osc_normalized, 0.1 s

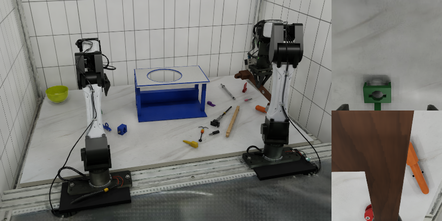R 308 -400 147, 0 0 -100, 14 -99 0, 12. L 510 293 80, 11 -1 -99, 13 -99 2, 69. Camera -759 259 685, 85 -19 -49, -22 -98 0

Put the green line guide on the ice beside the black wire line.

[0.000, 0.000, 0.000, 0.000, 0.000, 0.000, 1.00, -0.013, 0.010, -0.010, 0.002, 0.017, -0.002, -0.55]
